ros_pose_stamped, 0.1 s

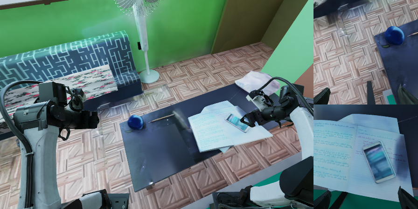R 342 -389 201, 45 21 -87, 40 -92 -1, 92. L 274 352 304, 48 1 -88, 1 -100 -1, 92. Camera -40 50 802, 62 2 -79, -1 -100 -3
right_pose: {position: {x: 0.3416, y: -0.3886, z: 0.2011}, orientation: {x: -0.947, y: -0.197, z: -0.249, w: 0.058}}
right_gripper: {position: 0.0918}
left_pose: {position: {x: 0.2741, y: 0.3524, z: 0.3036}, orientation: {x: -0.969, y: -0.003, z: -0.248, w: 0.007}}
left_gripper: {position: 0.0918}

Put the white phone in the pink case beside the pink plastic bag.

right_pose: {position: {x: 0.3585, y: -0.3940, z: 0.1779}, orientation: {x: -0.922, y: -0.273, z: -0.261, w: 0.085}}
